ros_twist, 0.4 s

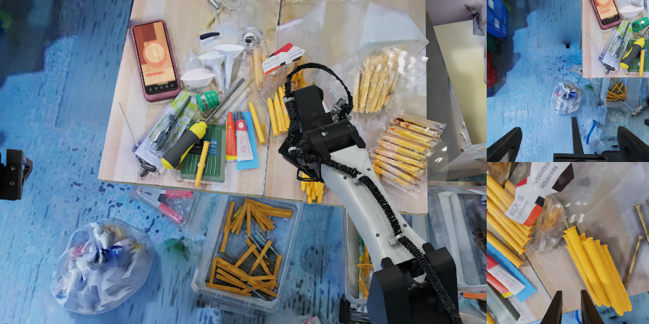R 426 -110 72, 26 4 -96, -44 -88 -16, 18. L 274 357 296, 45 1 -89, 2 -100 0, 94. Camera 106 -33 975, 31 4 -95, 13 -99 0

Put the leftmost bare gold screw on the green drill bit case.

right_twist: {linear: {x: 0.005, y: -0.078, z: -0.015}, angular: {x: -0.01, y: 0.10, z: -0.13}}
right_gripper: {position: 0.017}
left_twist: {linear: {x: 0.000, y: 0.000, z: 0.000}, angular: {x: 0.00, y: 0.00, z: 0.00}}
left_gripper: {position: 0.094}
